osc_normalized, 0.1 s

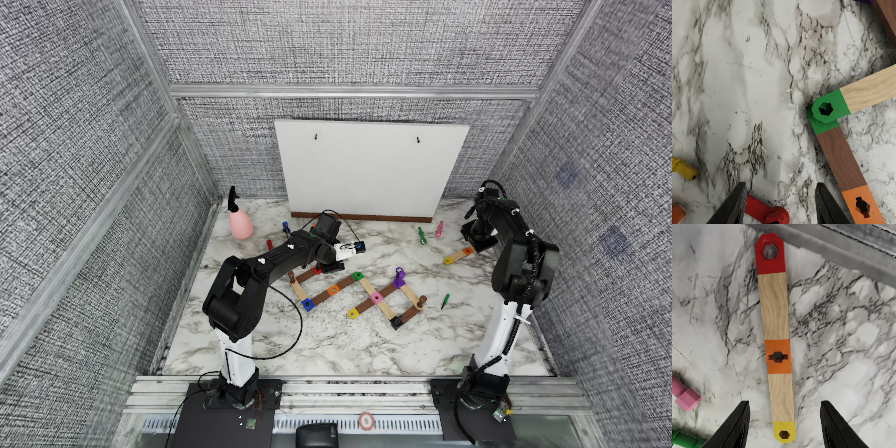R 448 -431 74, 16 -17 -97, -92 -38 -8, 50. L 372 44 88, 29 -40 -87, -96 -16 -25, 48. Camera -124 59 886, 64 0 -77, 0 -100 0

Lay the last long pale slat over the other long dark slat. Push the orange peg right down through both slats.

[0.040, -0.028, -0.008, -0.035, 0.003, 0.018, -0.08, 0.028, 0.036, -0.006, -0.026, -0.003, 0.050, -0.03]
